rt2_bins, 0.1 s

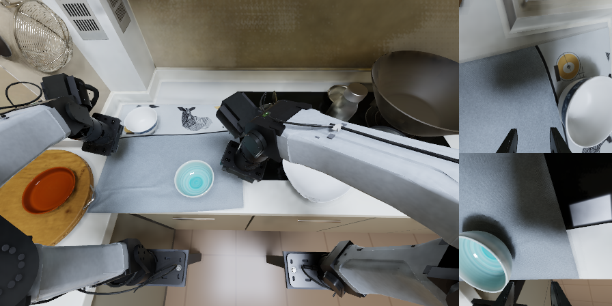R 228 4 96, 7 27 -96, -32 -91 -28, 34. L 329 363 95, 39 20 -90, 91 -21 35, 32. Camera 39 10 554, 48 2 -88, 1 -100 -1

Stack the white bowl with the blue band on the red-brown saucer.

0 124 135 127 126 130 132 162 133 124 127 129 129 127 164
